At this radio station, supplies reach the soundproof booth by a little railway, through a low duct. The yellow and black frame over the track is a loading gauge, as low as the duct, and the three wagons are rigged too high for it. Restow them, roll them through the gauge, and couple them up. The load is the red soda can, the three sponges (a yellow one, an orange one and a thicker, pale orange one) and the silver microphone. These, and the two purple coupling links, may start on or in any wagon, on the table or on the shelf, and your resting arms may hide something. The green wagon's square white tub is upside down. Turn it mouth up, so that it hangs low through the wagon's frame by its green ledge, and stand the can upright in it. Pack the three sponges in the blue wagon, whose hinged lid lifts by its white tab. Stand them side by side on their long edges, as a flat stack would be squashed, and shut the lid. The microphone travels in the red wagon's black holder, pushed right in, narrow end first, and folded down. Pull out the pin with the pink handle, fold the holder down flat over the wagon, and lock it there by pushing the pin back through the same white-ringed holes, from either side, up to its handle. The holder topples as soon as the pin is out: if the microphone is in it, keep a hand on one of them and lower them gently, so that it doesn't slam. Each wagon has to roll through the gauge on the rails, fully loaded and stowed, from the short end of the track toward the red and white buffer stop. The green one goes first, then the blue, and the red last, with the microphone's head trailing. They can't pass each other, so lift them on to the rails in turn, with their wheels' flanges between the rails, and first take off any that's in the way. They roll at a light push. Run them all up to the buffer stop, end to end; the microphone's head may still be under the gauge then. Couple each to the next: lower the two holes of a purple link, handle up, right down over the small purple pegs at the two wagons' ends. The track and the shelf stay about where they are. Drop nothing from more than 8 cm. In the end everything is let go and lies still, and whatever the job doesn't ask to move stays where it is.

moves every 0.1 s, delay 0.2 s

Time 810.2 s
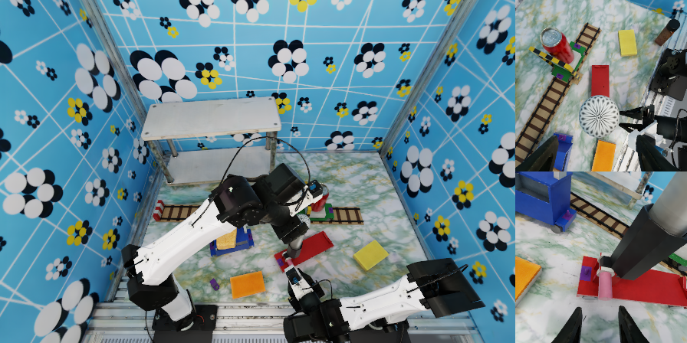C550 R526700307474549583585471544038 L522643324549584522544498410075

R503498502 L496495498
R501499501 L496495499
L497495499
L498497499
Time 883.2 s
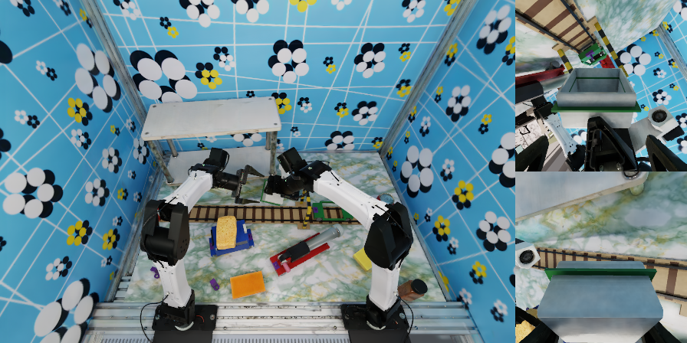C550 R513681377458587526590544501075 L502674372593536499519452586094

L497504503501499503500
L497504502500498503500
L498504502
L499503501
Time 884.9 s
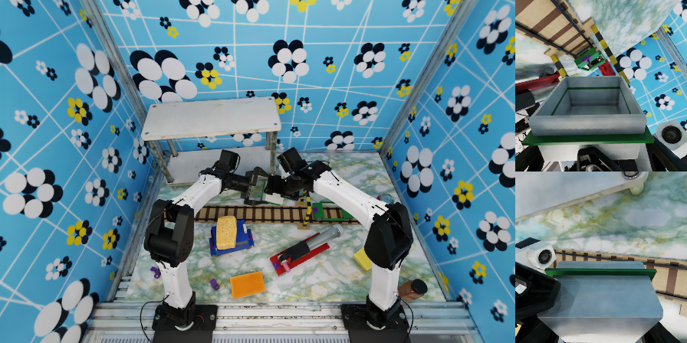C550 R513681377458587526590544501075 L511676373592539502519450585094

L504513500
L504513500
L504513500
L503511499
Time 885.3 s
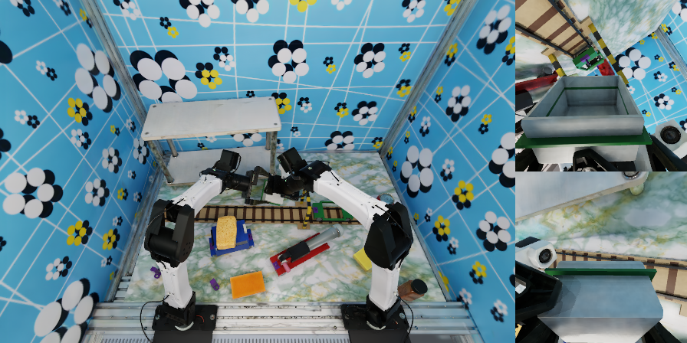C550 R513681377458587526590544501075 L511677373592538502519450585094

L501506499
hold
hold
L500500500500500500472
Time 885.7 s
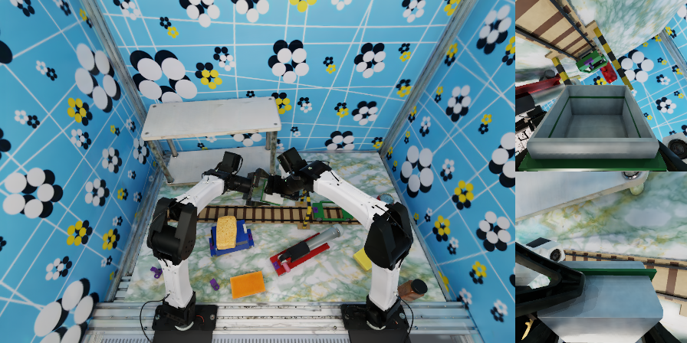C550 R513681377458587526590544501075 L512679373592539501520452586094

L500500500500500500472
L500500500500500500484
L500500500500500500484
L500500500500500500484
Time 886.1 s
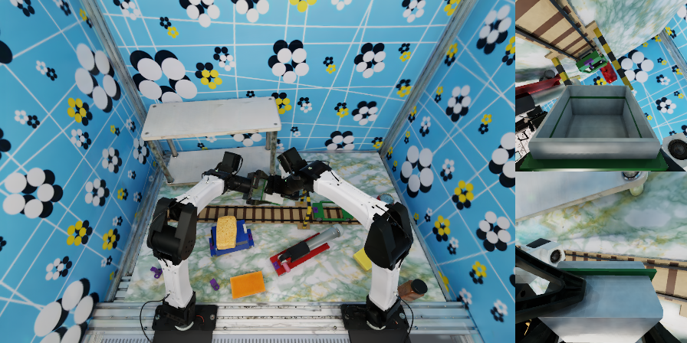C550 R513681378458587526590543501075 L512679373592539501520452586083

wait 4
L500500498500500500514
L499501497499501500510
L500498497500501500508
L501494497501502500500
L501494497
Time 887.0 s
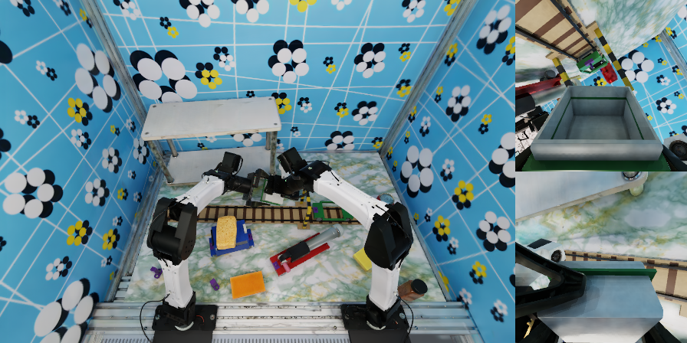C550 R513681378458587526590543501075 L512680373592539501520452586092

L501494497
L501493498
L501493499
L501493499
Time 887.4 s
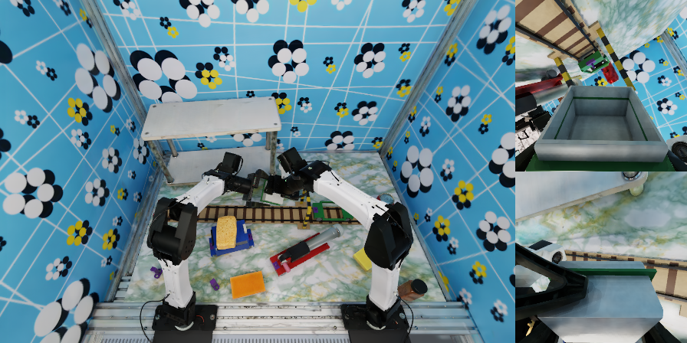C550 R513681378458587526590543501075 L512680373592540500520453586092

L501492499
L501492499
L501492500
L501493500
